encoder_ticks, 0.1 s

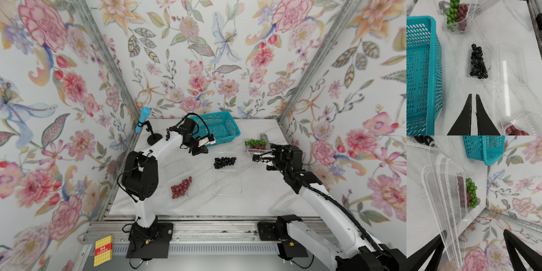R joints 5 57 39 -17 9 -84, 329 -298 183, 82 -7 -57, 57 -5 82, 92. L joints -22 110 91 -47 37 55, 369 40 140, 5 -67 -74, -100 -8 1, 6. Camera -58 59 797, 64 0 -77, 0 -100 0
2109,2700,2490,1858,2145,1090,92,1792,3303,3082,1516,2464,2672,6

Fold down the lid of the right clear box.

2087,2819,2627,1773,2120,1080,94,1792,3303,3082,1516,2464,2672,7
